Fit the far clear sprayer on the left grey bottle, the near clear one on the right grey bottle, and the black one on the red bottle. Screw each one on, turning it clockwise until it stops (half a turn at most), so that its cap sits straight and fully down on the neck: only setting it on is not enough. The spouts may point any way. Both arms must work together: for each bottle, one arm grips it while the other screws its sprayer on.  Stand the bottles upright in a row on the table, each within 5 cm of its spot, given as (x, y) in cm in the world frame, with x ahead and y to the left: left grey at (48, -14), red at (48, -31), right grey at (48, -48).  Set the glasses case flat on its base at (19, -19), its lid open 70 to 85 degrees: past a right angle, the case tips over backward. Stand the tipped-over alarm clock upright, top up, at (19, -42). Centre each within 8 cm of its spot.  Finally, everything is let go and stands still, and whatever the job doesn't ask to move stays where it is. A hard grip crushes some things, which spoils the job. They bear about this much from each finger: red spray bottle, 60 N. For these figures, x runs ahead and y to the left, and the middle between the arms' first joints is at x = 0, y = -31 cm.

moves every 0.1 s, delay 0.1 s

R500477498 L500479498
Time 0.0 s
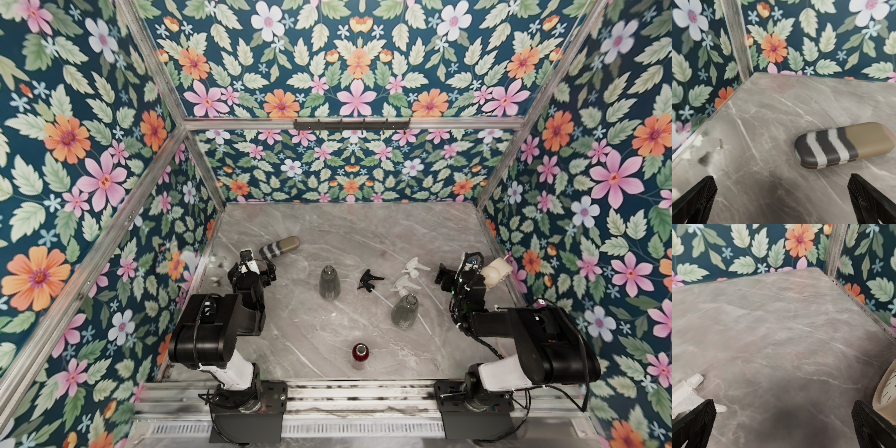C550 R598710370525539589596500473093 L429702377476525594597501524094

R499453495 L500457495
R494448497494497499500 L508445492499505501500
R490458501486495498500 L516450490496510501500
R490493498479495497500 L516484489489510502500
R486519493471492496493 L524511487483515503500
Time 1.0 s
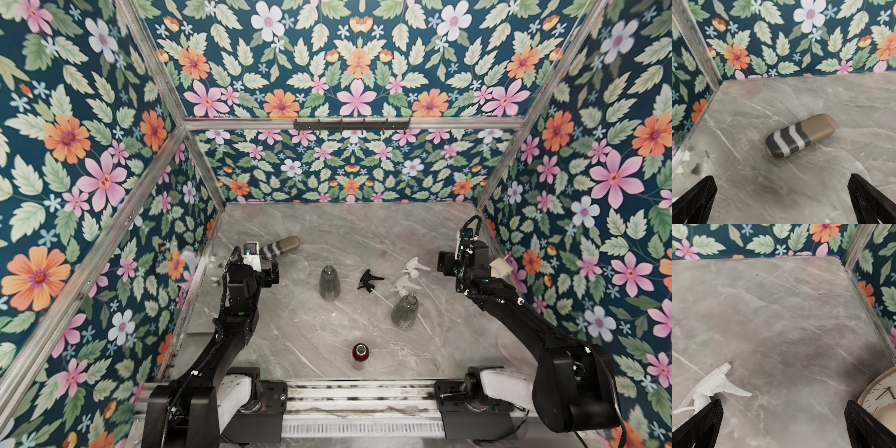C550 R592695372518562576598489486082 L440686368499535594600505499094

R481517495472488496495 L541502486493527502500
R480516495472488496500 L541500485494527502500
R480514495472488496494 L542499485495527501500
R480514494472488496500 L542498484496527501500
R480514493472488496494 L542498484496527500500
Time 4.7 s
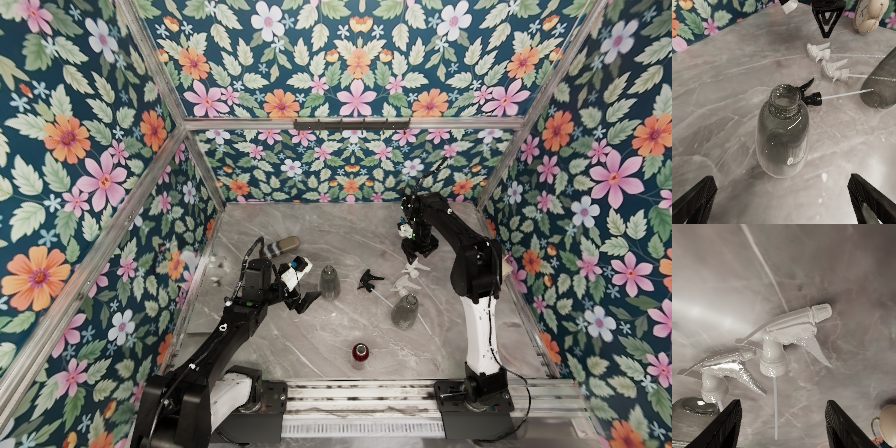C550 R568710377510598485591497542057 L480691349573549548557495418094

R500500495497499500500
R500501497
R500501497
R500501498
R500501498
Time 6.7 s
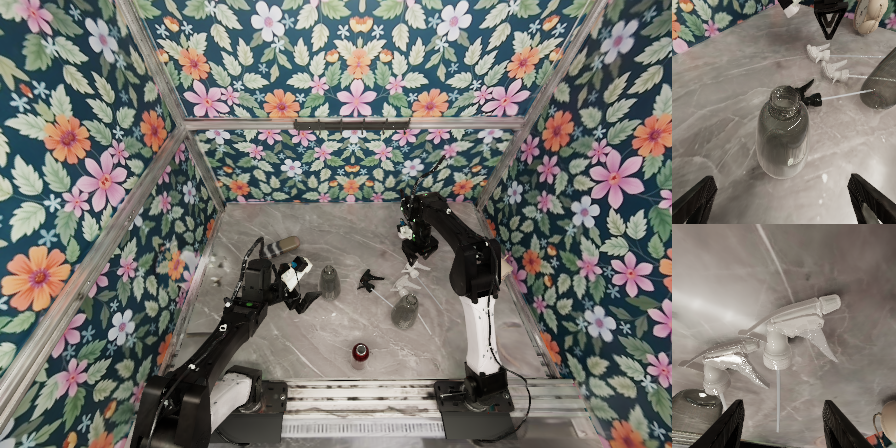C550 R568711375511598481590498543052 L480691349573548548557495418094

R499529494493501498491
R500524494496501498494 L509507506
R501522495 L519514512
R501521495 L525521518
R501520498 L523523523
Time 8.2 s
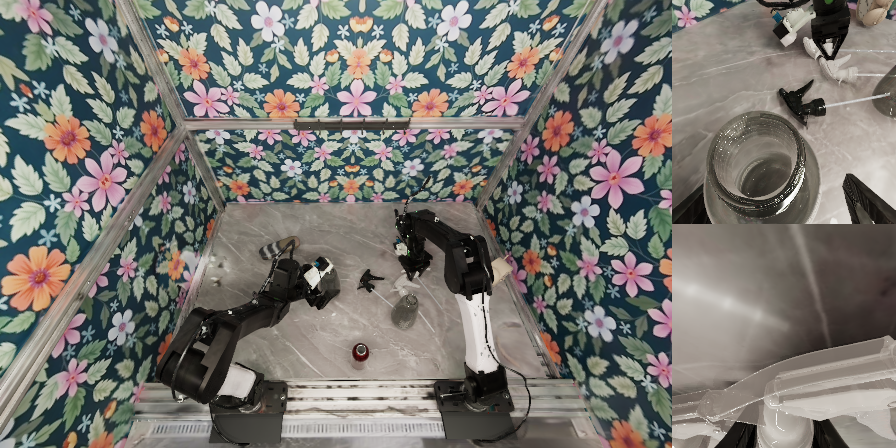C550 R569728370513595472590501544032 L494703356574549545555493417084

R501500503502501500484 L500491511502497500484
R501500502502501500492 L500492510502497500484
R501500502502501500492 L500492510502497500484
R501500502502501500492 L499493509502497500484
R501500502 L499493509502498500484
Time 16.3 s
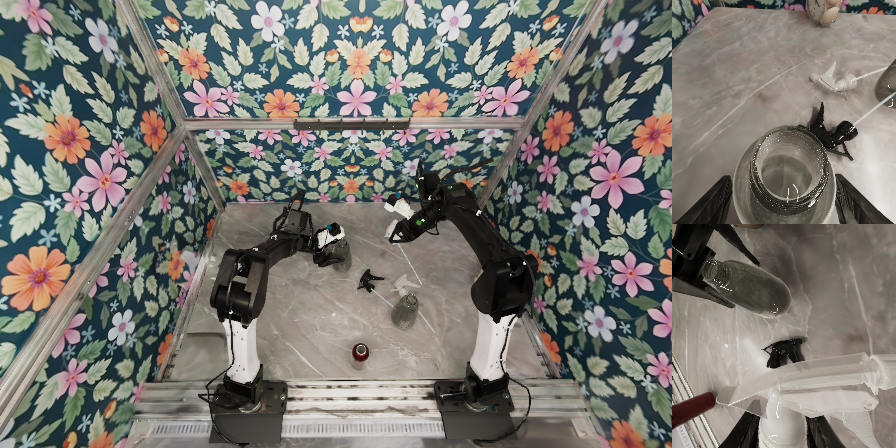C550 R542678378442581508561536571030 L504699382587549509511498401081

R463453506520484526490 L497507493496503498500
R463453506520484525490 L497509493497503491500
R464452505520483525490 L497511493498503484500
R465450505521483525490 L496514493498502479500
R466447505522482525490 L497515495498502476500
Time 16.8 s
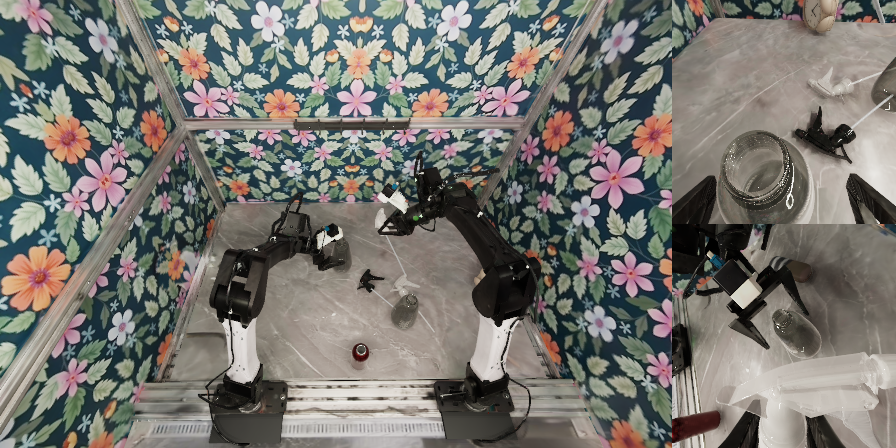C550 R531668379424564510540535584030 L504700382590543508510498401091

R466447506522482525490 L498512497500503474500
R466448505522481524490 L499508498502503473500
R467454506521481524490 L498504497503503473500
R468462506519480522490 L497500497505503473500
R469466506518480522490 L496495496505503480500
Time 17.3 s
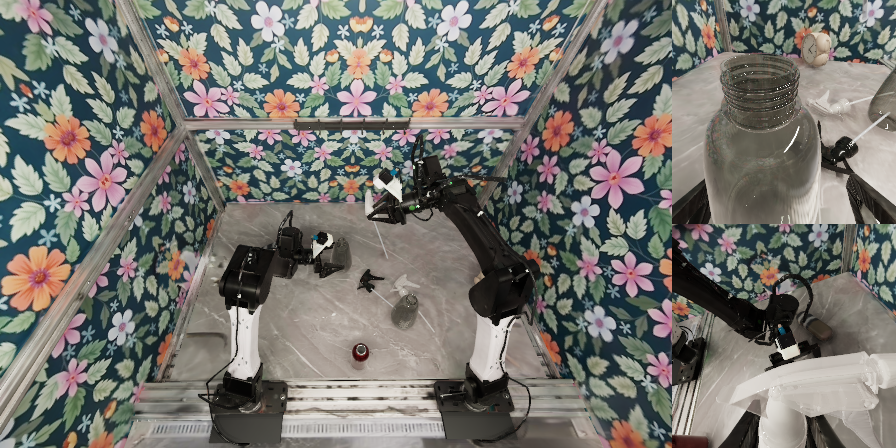C550 R521651380410542506517521596030 L504706382598516509510493401091

R470465505518480521490 L495494494504503486500
R466469502516481520490 L495489492503503492500
R465473500515483518490 L495488492502502496500
R470482499511486514490 L495494493
R474491499508490510490 L494498494499501499492
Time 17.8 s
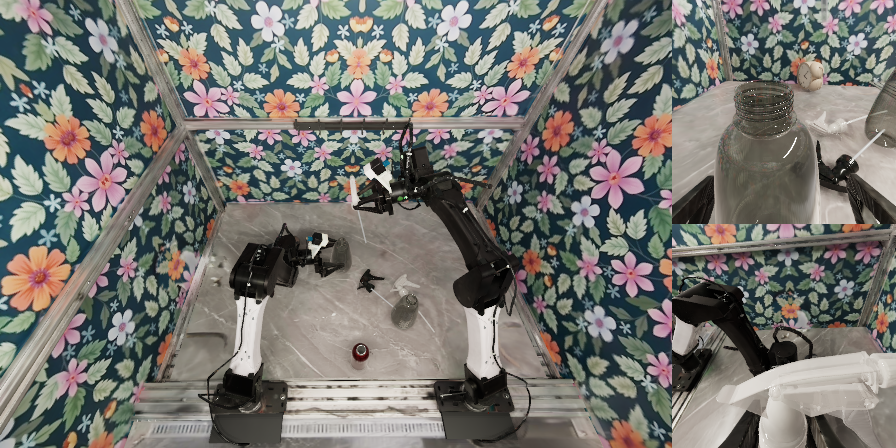C550 R508641381403524493493504600030 L504703382600501507507496400091

R478496502505494508490 L494500495499500500492
R481499502503496506490 L495500495499500500484
R482502502502497505490 L494501496499500500484
R488497502503498505490 L494501496499500500484
R491499503503498504490 L495501496499500500484
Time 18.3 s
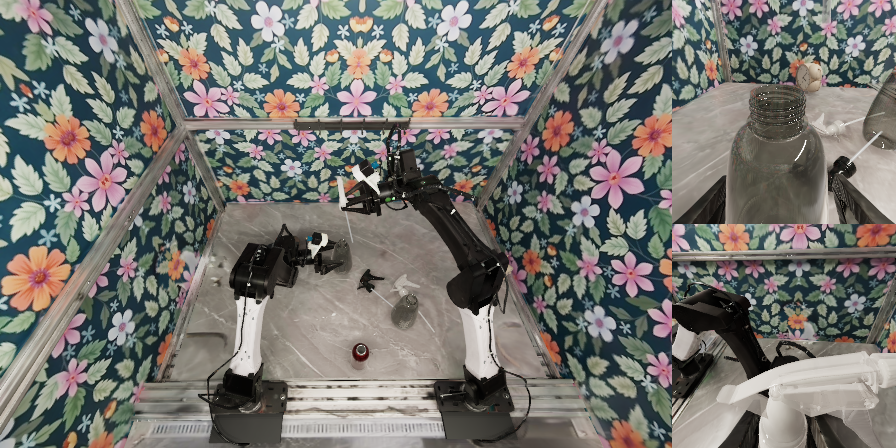C550 R502642381403520489489502599030 L504702382600501506506496400069

R494499503504499504490 L495501496499500500484
R494499502504499504490 L495501496500500500484
R493501501504499503490 L495501496500500500484
R493497500505499504490 L495501496500500500492
R495491500506499504490 L495501496500500500492
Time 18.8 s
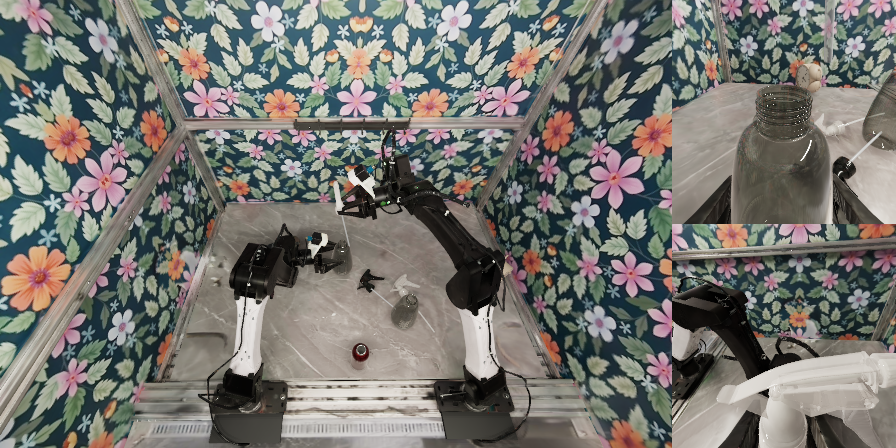C550 R499646381403520488489504599030 L504702382600501506506496400063

R497491500506499504490 L495501496500500500492
R499487501506500504490 L495501496
R499487501506500504490 L495502496
R499488500505500503490 L495502496
R499488500505500503490 L495501497
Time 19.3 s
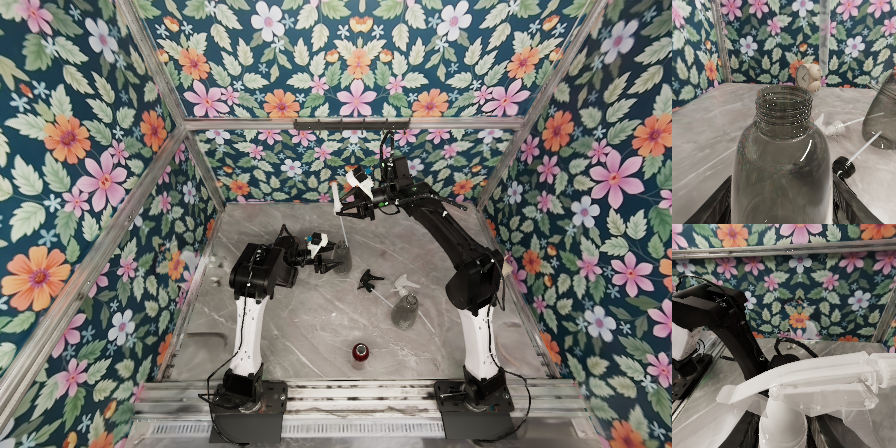C550 R498647381403519488488504599030 L504702381600501506506496400063

R500488500505500503490 L496501498
R500487499505499503490 L496501498
R500487499505499503490 L496501498
R500487499505499503490 L496501498
R499487499506499503490 L496501498
R499487500506499504490 L496501498
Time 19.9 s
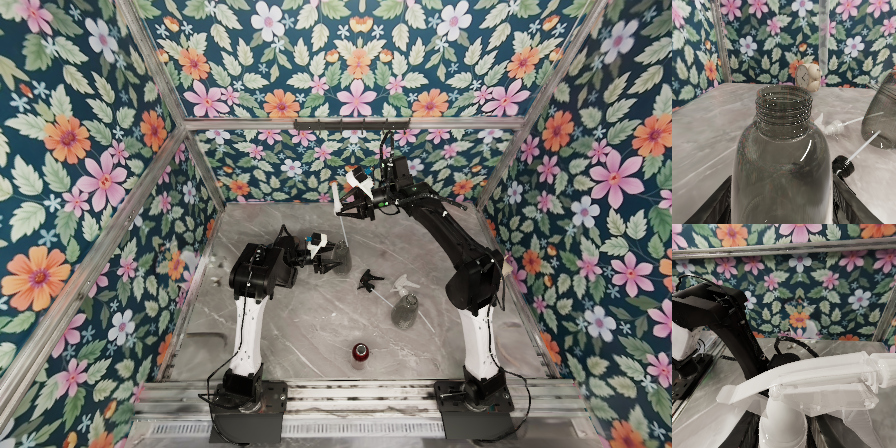C550 R499647381403520488489504599030 L503702381600501506506496400063

R499487500506499504490 L498501498
R499487500506499504490
R499487500506499504490
R499487500506499504490
R499487500506499504490
R499487500506499504490
R499487500506499503490
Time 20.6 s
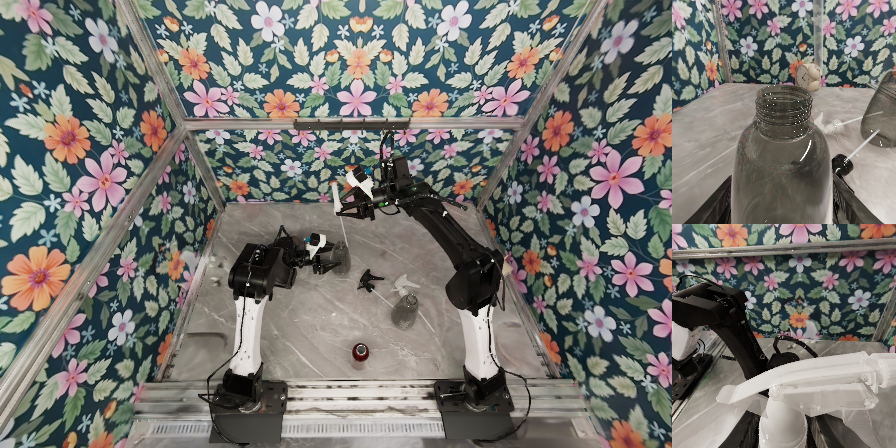C550 R498647381403520488489504599030 L502702381600500507507496400063

R500488499505499503490
R500489499505499503490
R500490499504499503490
R500490499504499503490
R500490499504499503490
R500490499504499503490
R500491499504499503490
R500490499504499503490
R500491499504499502490
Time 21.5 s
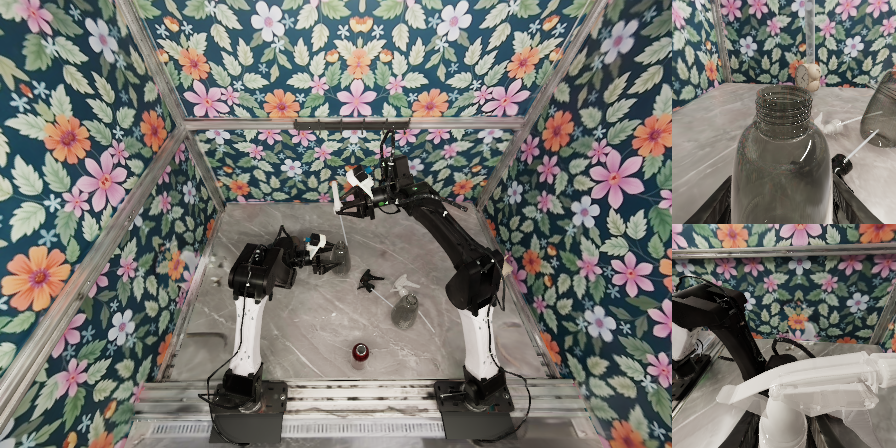C550 R498646382403519488489502599030 L502702381600500506506496400063

R500491498503499502490
R500491498503499502490
R500491499504499502490
R500491499504500502490
R500495499506499508490
R500500499509499514490
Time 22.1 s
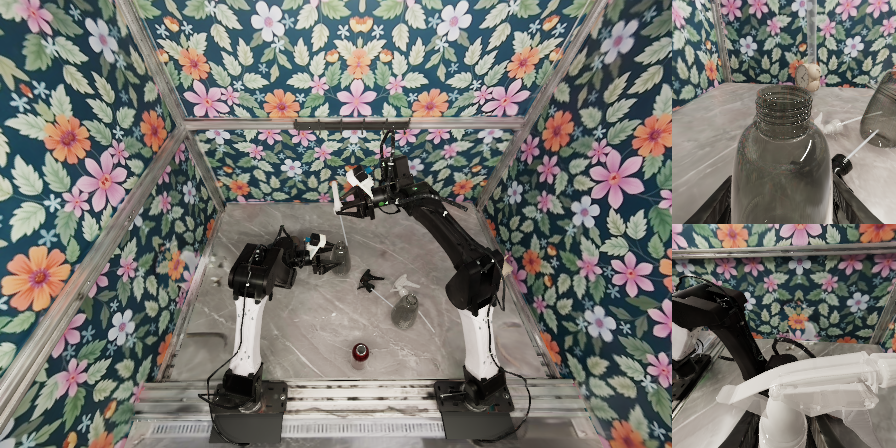C550 R498647381402519488489502599030 L502702381600501506506496400063

R500504499509499514490
R500499501511499513490
R502499502512498511490
R504505500511498508490
R506514498509498506490
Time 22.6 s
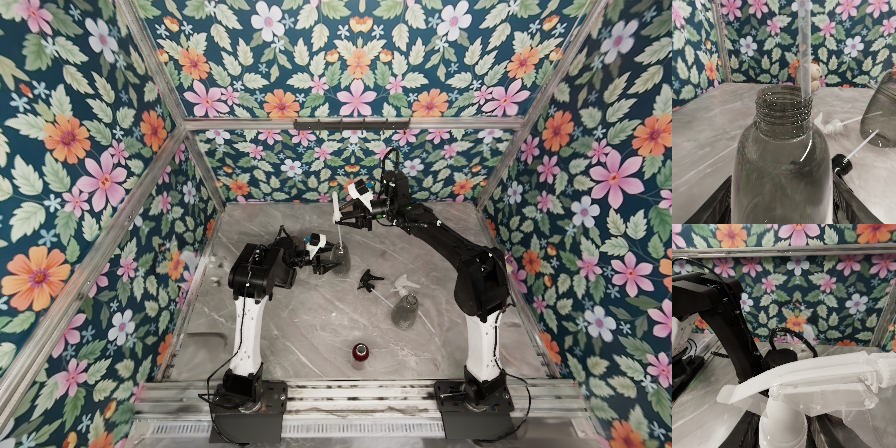C550 R498657381401512490490500599030 L502702381600501506506496400063

R506522498508498505490
R507526498507499505490
R507524500507499505490
R507517502507499504490
R506514504507499504490
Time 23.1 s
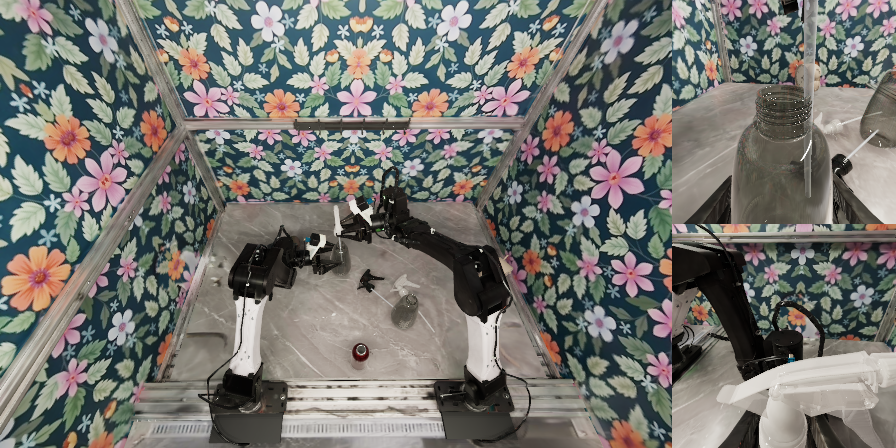C550 R499669379401510489489498599030 L502702381600501506506496400063

R505516504506499503490
R505521503504499503490
R504522504503499502490
R504520505502499502490
R503519505
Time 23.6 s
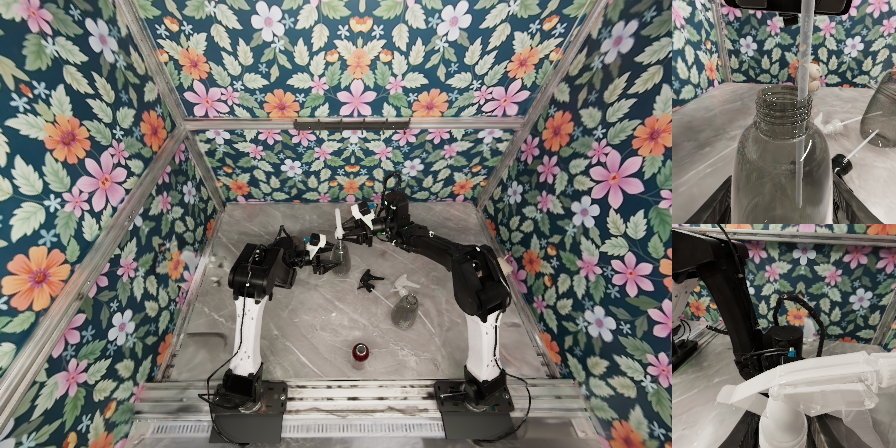C550 R499672379401508489489493599030 L502702381600501506506496400063

R504519504
R504520504
R503522504
R504521504
R504518504
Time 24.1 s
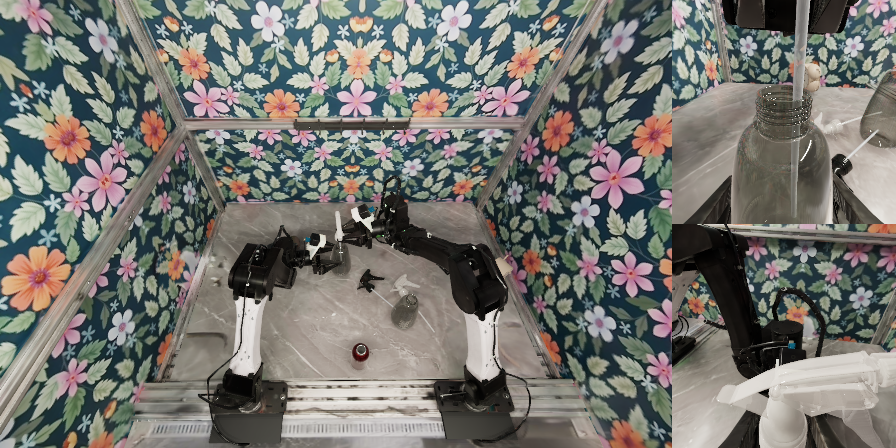C550 R499675379401508489489492599030 L502702381600501506506496400063

R504515504
R504513504
R504513504
R504513503
R504513503
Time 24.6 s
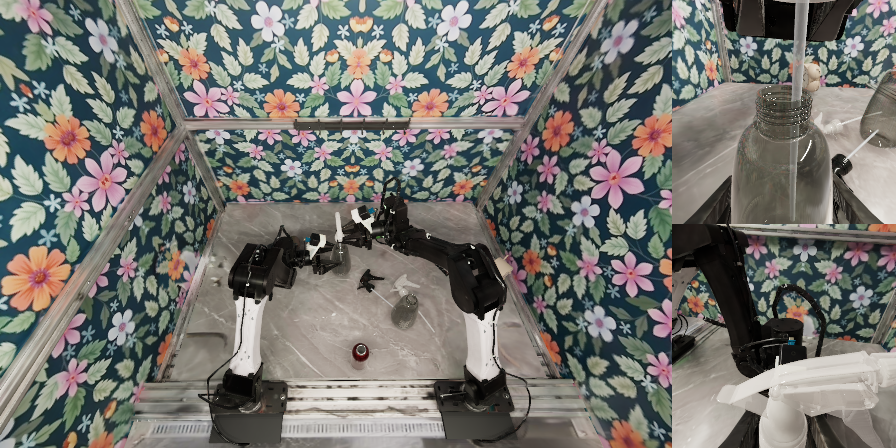C550 R499676379401508489489492599030 L502702381600501506506496400063

R504513503
R504513503
R504513504
R503512503
R502508502
R501503500
hold
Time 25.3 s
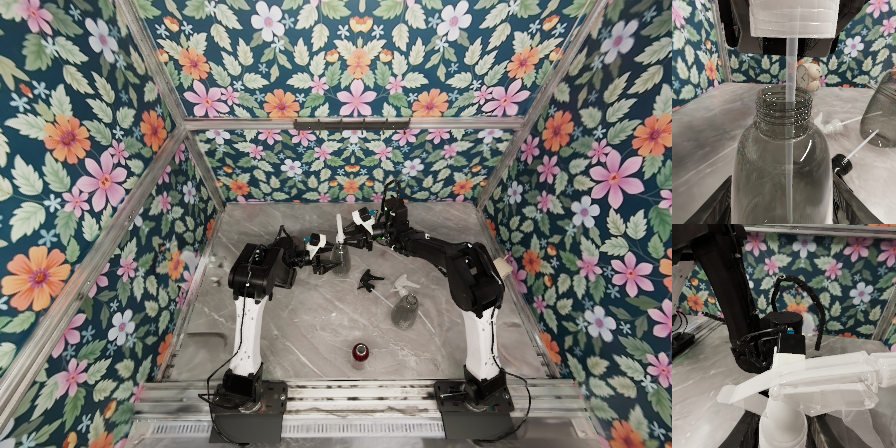C550 R500679380401508489489493599030 L502702381600501506506496400063

hold
hold
R500502500
R500502500
R500502501
R500503501
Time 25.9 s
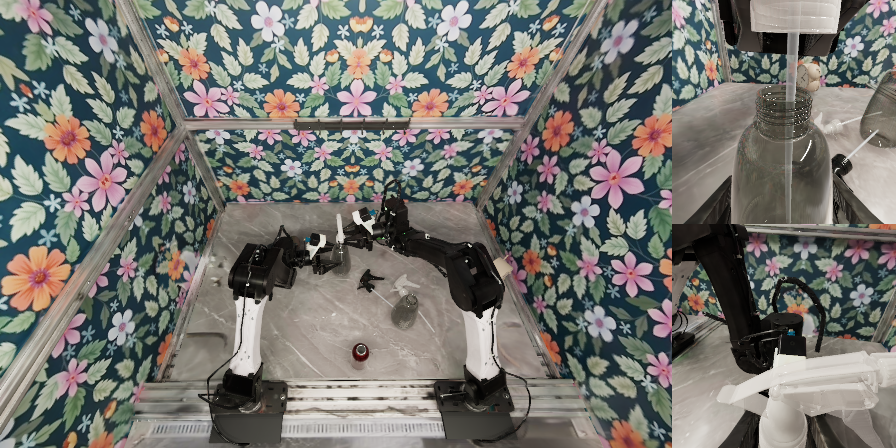C550 R500679380401507489488492599030 L502702381600501506506496400063

R500503501
R500502501
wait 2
R501504501
R502507502
R503510502
R504511502
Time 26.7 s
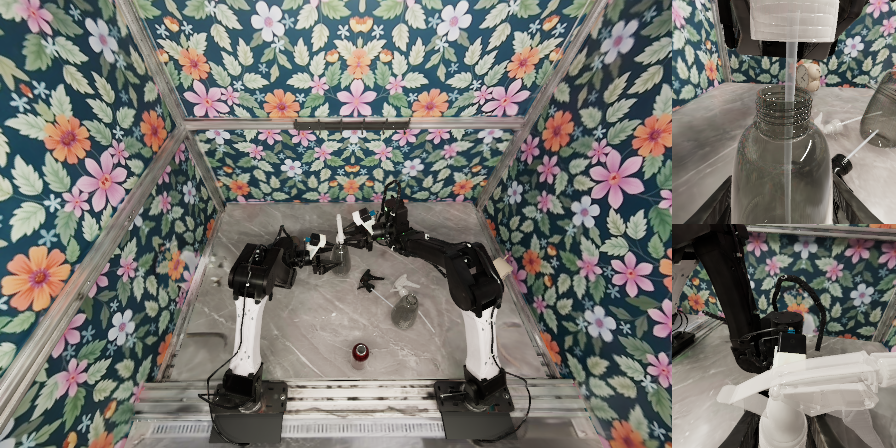C550 R500680380401507489488492599030 L502702381600501506506496400063

R504511502
R504510502
R502513501500500499490
R501517500499500499490
R501518501498500498490
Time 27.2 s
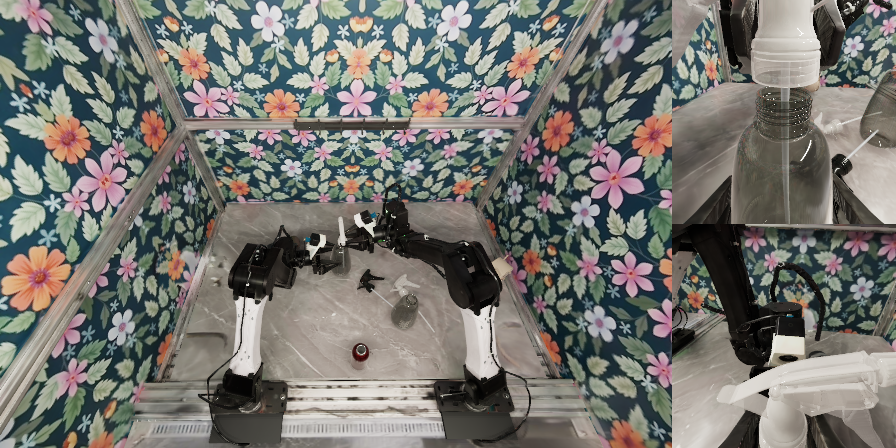C550 R502684380401507489488493599030 L502702381600501506506496400063

R502520501496501498490
R501523501494501497490
R499526502492502496490
R499525500491502495490
R499525499491502495490
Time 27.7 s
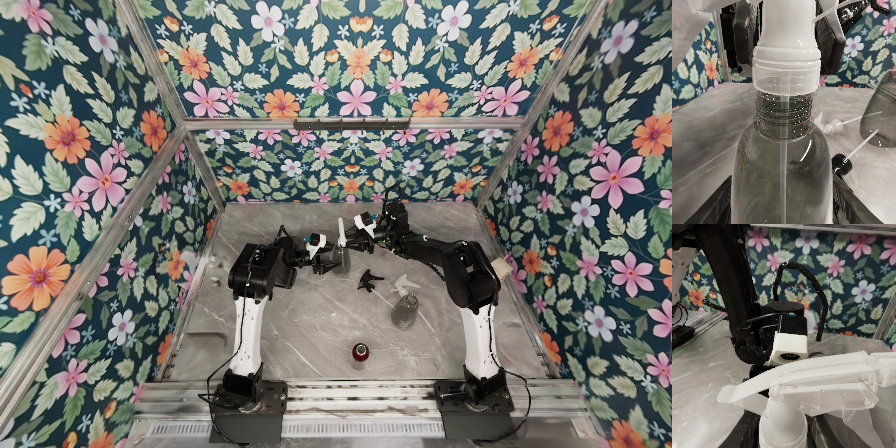C550 R502684380401506488487491599030 L502702381600501506506496400063

R501525499491503495490
R503525499491503495490
R502528499490503494490
R501530500488503493490
R501533501486503493490
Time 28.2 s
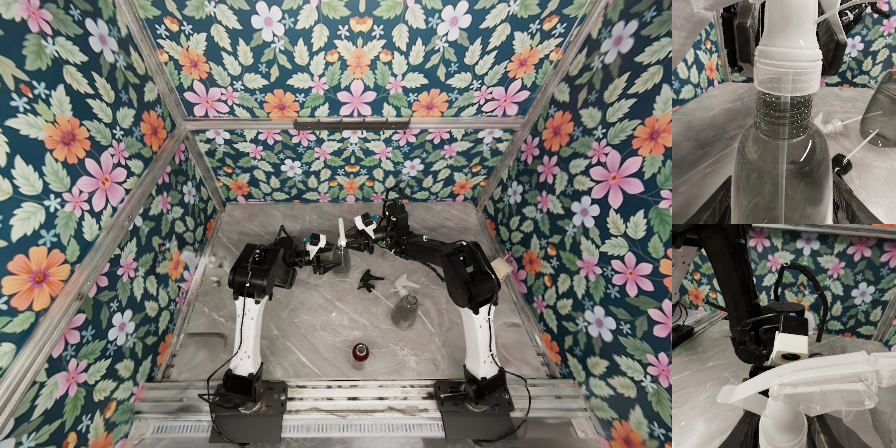C550 R502684380401506488487489599030 L502702381600501506506496400063

R501533501486503493490
R501536501485504492490
R502539501484504491490
R502539500484504491490
R502539500484503492490
R502539499484503492490
R502539499484503492490
R502539500484503492490
R502538500484503492490
R502539500484503492490
R502539500484503492490
R502539500484504492490
R500521501489502497490
R499503501493500503490
R498500502495500504490
R498497502497500503490
R499503501497500501490
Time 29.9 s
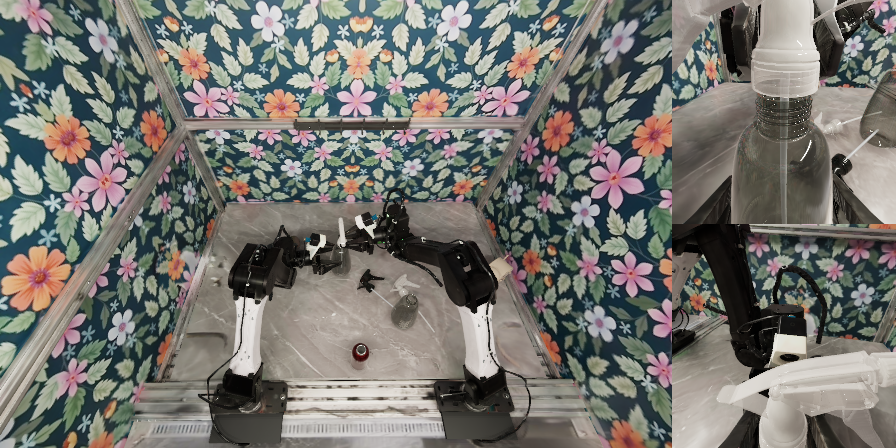C550 R501684380401503487487492599030 L502702381600501506506496400063

R499510501496501500490
R499514501495501499490
R498517501494501498490
R499520499492501496490
R499523498491501496490
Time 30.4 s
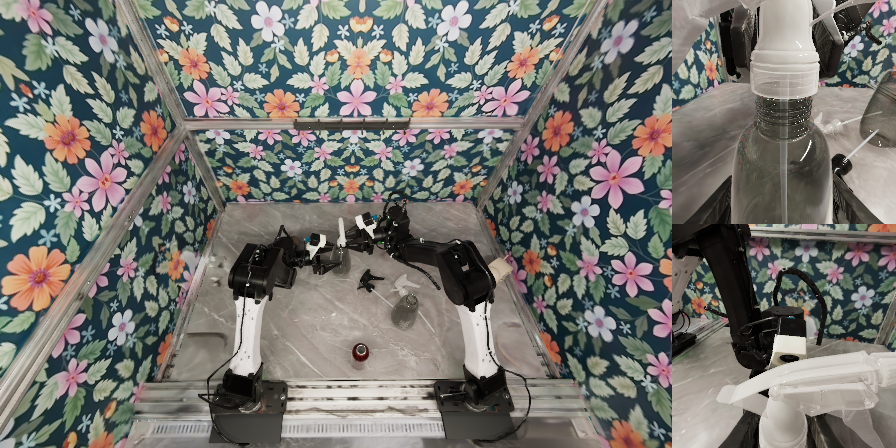C550 R501685380401501487487492599030 L502702381600501506506496400063

R501523498491502496490
R502523499491502496490
R502523501490501495490
R501522502490501495490
R501525501488501495490
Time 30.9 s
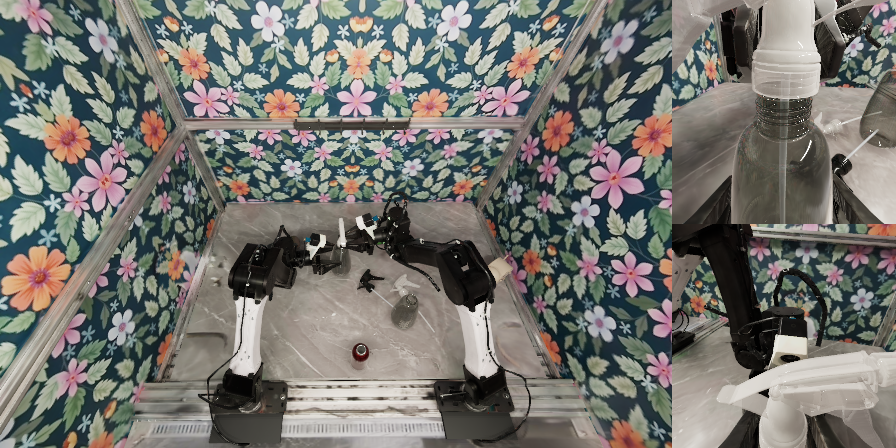C550 R501685380401501487487490599030 L502702381600501506506496400063

R500528501487501494490
R500531500486501494490
R500531500486501494490
R500533499485502493490
R501536499484502493490
R501536499484502493490
R501536499484502493490
R501536499484502493490
R501536499484502493490
R501536499484501493490
R501536499484501493490
R501536499484501493490
R501536499484501493490
R501520500490501495490
R500504500496500497490
R498500500498500494490
R497495500499500492490
R497496500498501490490
R498494500500501491490
R499498500500502493490
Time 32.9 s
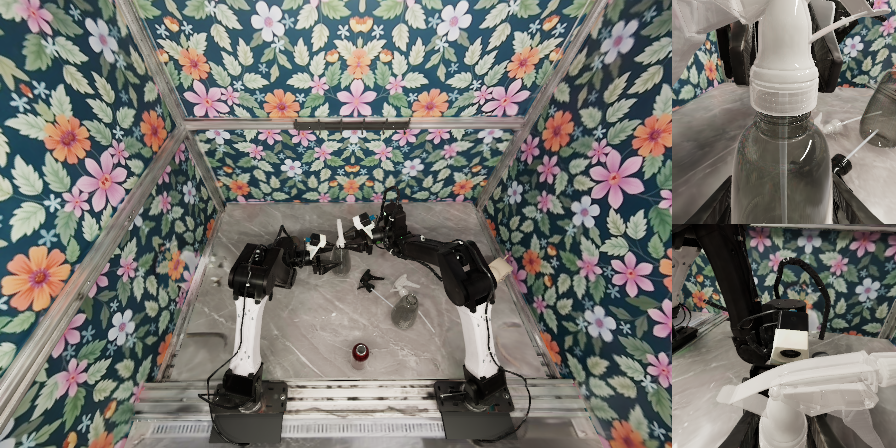C550 R501686380401507486485493599030 L502702381600501506506496400063

R500502500500502495490
R501507501498503495490
R501512501495504495490
R502515500493504494490
R503518500492504493490
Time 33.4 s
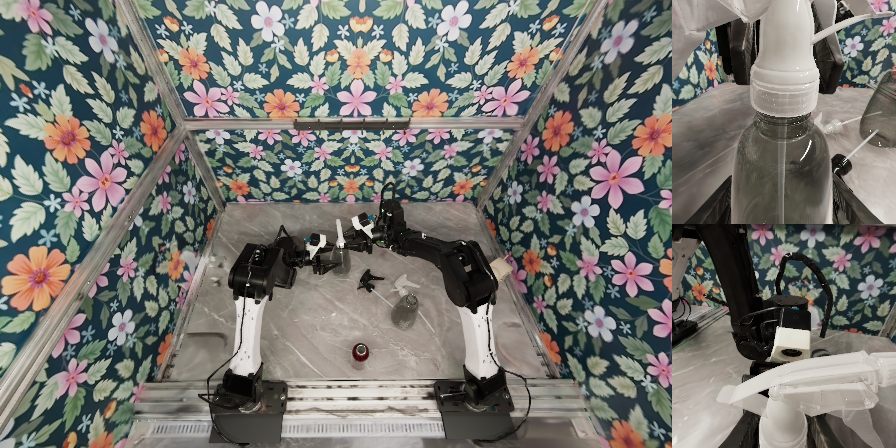C550 R501686380402509485484490598030 L502702381600501506506496400063

R505519500491504496490
R506520501490504498490
R505521500488503500490
R505523499487503502490
R504525500487502501490
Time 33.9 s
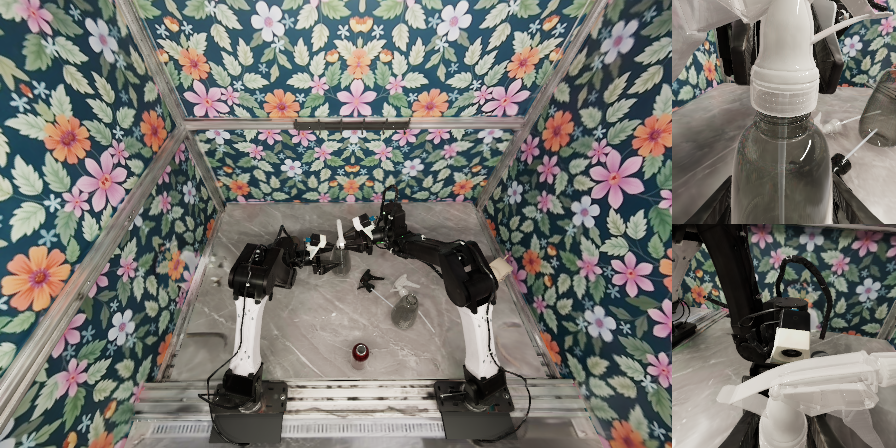C550 R501686380401506486486490598030 L503702380600501506506496400063

R503528500486502500490
R503531500485501498490
R503533500485501496490
R503533500485501495490
R503533499486501494490
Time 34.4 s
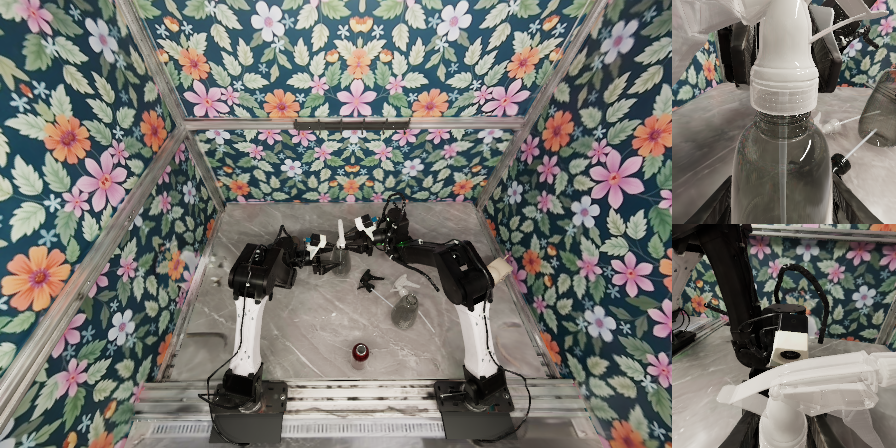C550 R501686380401501487487491599030 L503702380600501506506496400063

R503533499486501494490
R503534499486501494490
R503534499486501494490
R503533499486501494490
R503533499486501494490
R503533499486501494490
R502536498486501494490 L500500501500492500490
R502538497486501494490 L500501501500485500490
R502538497486501494490 L500501501500478500490
R502538498485501494490 L500501503500476500490
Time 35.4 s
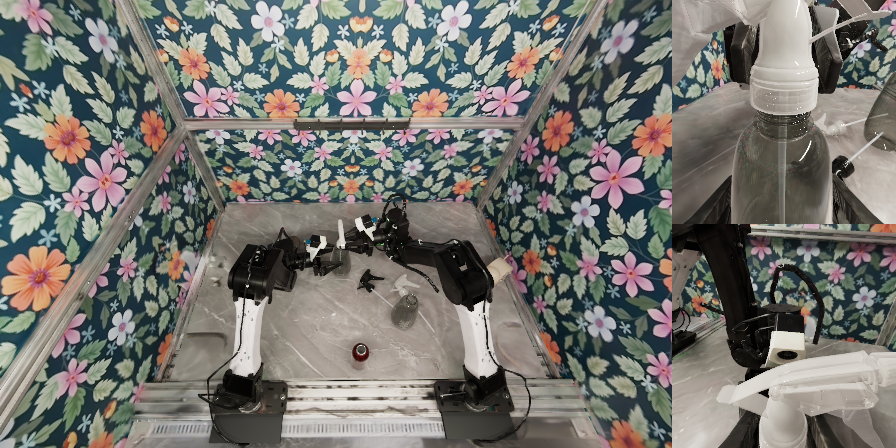C550 R501686380401501486486491599030 L503702380599501513513496401063

R502538499485502494490 L499501505500474501490
R502538500485502493490 L499501506500474501490
R501538501485502493490 L499501507500472501490
R501538501485503493490 L498501508501472501490
R501538501485503493490 L497501509501471501490
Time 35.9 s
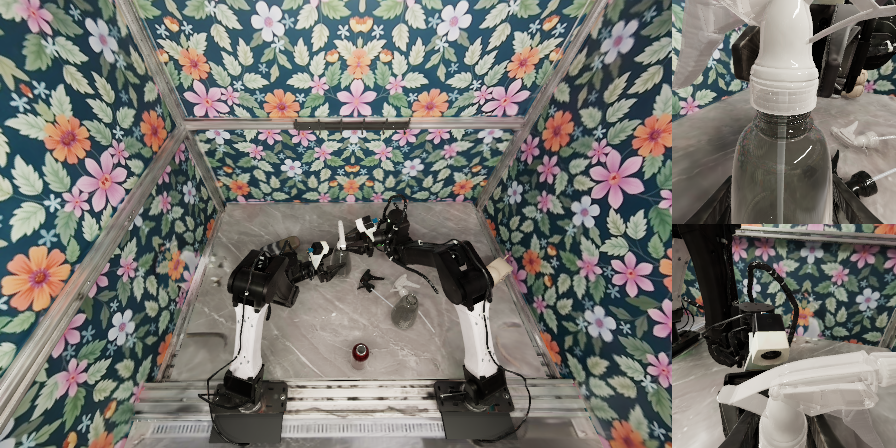C550 R501686379401500485485490598030 L503702379591501541541496409063

R501538502484503493490 L496501510500470501490
R500538501485503493490 L495501510500469501490
R500537501485503493490 L494501509500469502490
R499537500485503493490 L492501509500469502490
R499536500485503493490 L491502508500469502490
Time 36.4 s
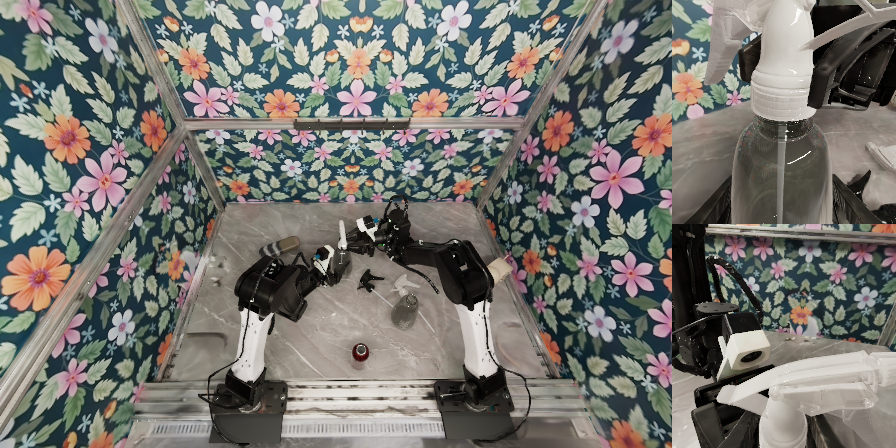C550 R502687380401500486486491599030 L505702380571501570570495429063

R499536500486502493490 L490502507501469502490
R498535499486502493490 L489502506501469502490
R498535499486502493490 L489502506500476503526
R498535498486502493490 L489502505500484503526
R498535498486502493490 L491500505501491502518
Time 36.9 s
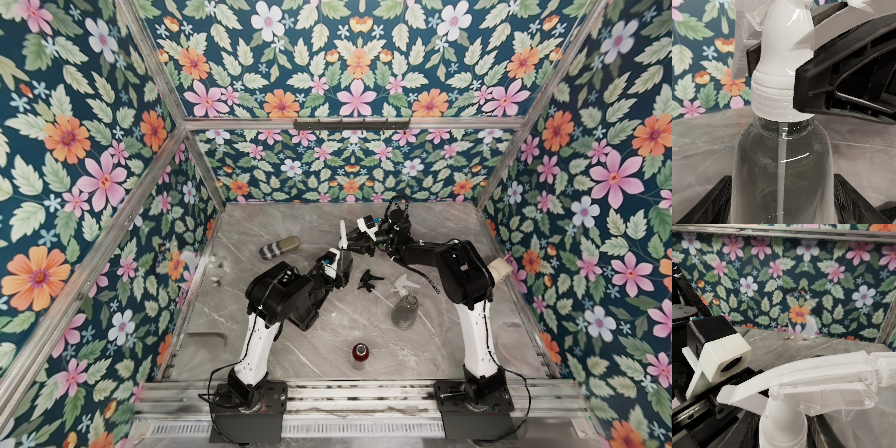C550 R503687380401500487487491599030 L505703381550503587587495450078

R498534498486502493490 L497495502503496501500
R498535498485502493490 L500493500503498501500
R498535498485502493490 L500493501503498501500
R498534498485502493490 L501494501503506501500
R498534498486502493490 L502494502503513500500
R498534498486502493490 L503494502503520500500
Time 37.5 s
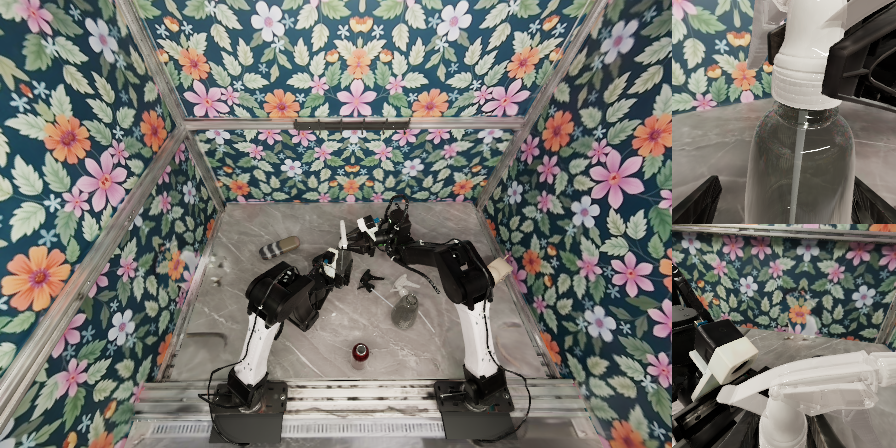C550 R502687380401500487487491599030 L503705382548504587588496452087

R498535498485502493490 L504494501503524500500
R499535499485502493490 L506494501504525500500
R499535499485502493490 L507495500504526500500
R499535498485501493490 L508495499504527500500
R500535498485501493490 L509496498504527500500
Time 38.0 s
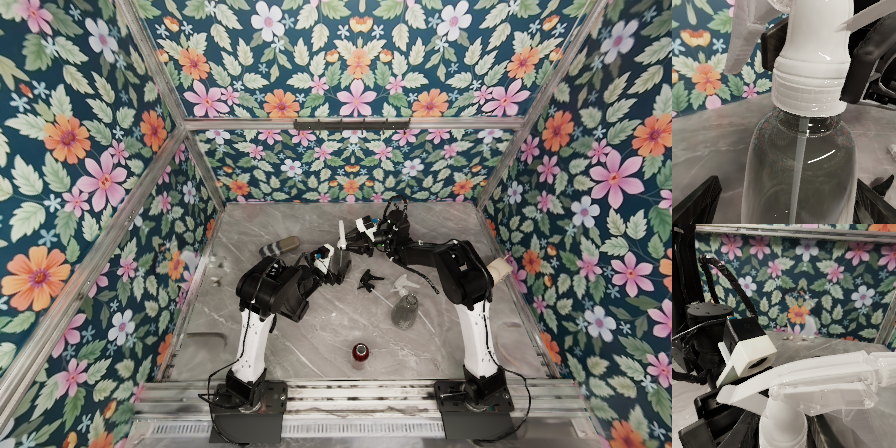C550 R501687380401500487487491599030 L503704383570504571571494430087

R500535498485501493490 L508496497504528500500
R500535498485501493490 L507497495504528500500
R500535498485501493490 L507497494503528500500
R500534498485501493490 L506498492503529500500
R500534498485501493490 L506499492503529500500
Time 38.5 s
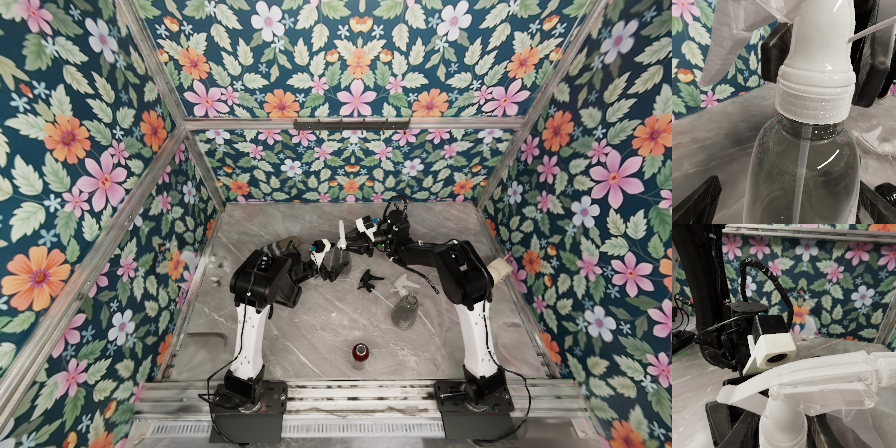C550 R501687380401500488488491599030 L504703383589502546546494411087

R500535498485501493490 L506500491502529500500
R500535498485501493490 L505500491502529500500
R500535498485501493490 L504501490502529500500
R500535498485501493490 L504501490501522500492
R500534498485501494490 L503502490501514500492
